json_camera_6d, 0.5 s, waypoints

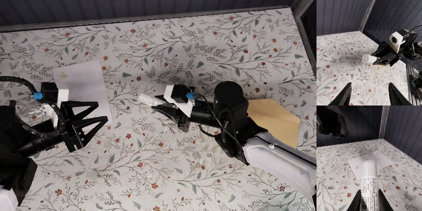R 0 -5 639, -94 -20 29, 28 -92 28, 24. L -141 17 574, 86 -40 33, 51 55 -66, 55. Camera 765, 1 -34 -94
{"right": {"position": [0.000, -0.005, 0.639], "rotation": [-0.209, -0.343, -0.916, 0.282, -0.918, 0.279], "gripper": 0.024}, "left": {"position": [-0.141, 0.017, 0.574], "rotation": [-0.080, -0.734, -0.674, 0.511, 0.551, -0.660], "gripper": 0.055}}

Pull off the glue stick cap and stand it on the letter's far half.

{"right": {"position": [-0.009, 0.010, 0.598], "rotation": [-0.155, -0.234, -0.960, 0.064, -0.972, 0.227], "gripper": 0.012}, "left": {"position": [-0.106, 0.014, 0.540], "rotation": [-0.080, -0.709, -0.701, 0.328, 0.645, -0.690], "gripper": 0.050}}
